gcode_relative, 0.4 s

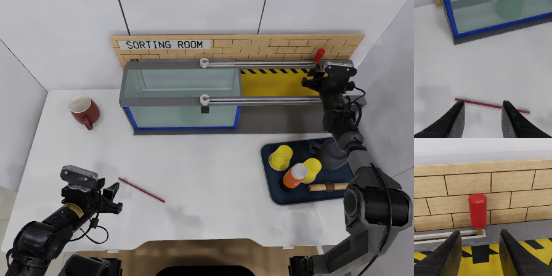R 552 -362 242, 97 -10 -20, -10 -99 -1, 33. L 196 248 210, 68 -21 -70, -29 -96 0, 33. Camera 2 2 868, 45 -1 -89, 0 -100 1

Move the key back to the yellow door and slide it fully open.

M2
